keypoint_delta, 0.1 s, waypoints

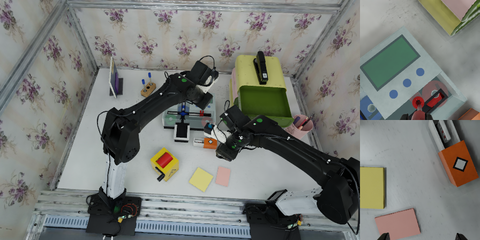R 170 760 355, -26 95 15, 52 1 86, 55. L 103 695 553, 40 81 43, 73 0 -68, 14. Camera 885, 0 84 54, 100 -1 0

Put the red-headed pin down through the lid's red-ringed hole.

R500500499497499498502499505 L497516501492497515512497495
